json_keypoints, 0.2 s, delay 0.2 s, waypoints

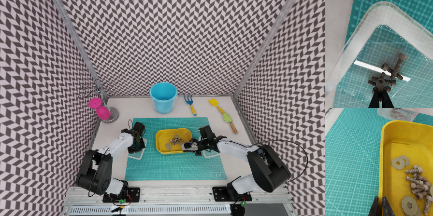R 225 -65 62, -2 79 -61, 98 14 15, 7. L 248 240 36, 10 5 -99, 35 -94 -1, 5. Camera -87 66 882, 63 1 -78, -1 -100 -2
{"right": {"points": [227.5, -159.1, 135.6, 211.7, -66.4, 59.8, 238.2, -62.6, 63.9]}, "left": {"points": [235.1, 234.2, 154.9, 251.9, 228.3, 35.6, 243.1, 251.8, 35.8]}}

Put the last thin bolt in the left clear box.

{"right": {"points": [228.4, -158.0, 136.1, 214.9, -65.3, 60.4, 237.0, -62.1, 63.7]}, "left": {"points": [233.9, 234.1, 158.2, 254.6, 225.3, 39.3, 243.7, 254.1, 39.3]}}
